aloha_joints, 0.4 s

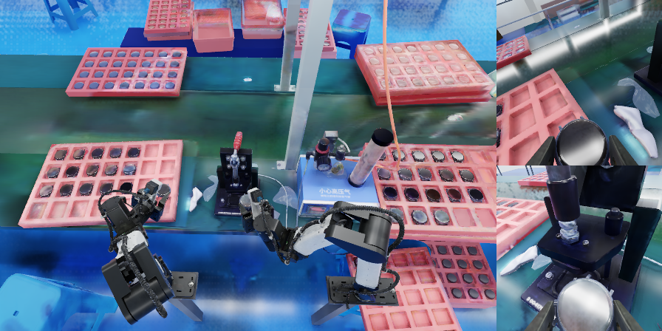R joints 69 106 36 48 37 19, 248 52 91, 83 47 -30, 47 -88 -8, 51. L joints 37 59 9 21 54 39, 273 344 116, 89 -34 -29, -41 -88 -23, 48. Camera -196 35 978, 56 2 -83, 3 -100 0
[0.643, 1.033, 0.158, 0.365, 0.937, 0.673, 0.51, 1.204, 1.849, 0.630, 0.837, 0.646, 0.325, 0.54]

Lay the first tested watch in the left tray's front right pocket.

[0.788, 1.331, 0.145, 0.490, 1.043, 0.747, 0.48, 1.100, 2.037, 0.755, 0.901, 0.426, 0.178, 0.51]
